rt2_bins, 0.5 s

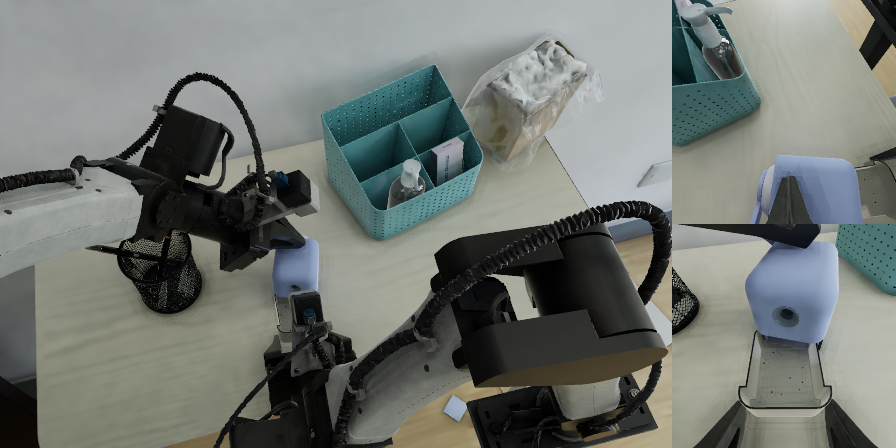R 159 -25 28, 86 2 -51, -2 -100 -7, 55. L 263 -41 93, -9 -77 -64, -99 16 -5, 0. Camera -119 1 739, 52 -13 -85, -23 -97 1

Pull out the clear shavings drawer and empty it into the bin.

0 133 130 127 129 129 123 118 129 128 128 127 128 129 255
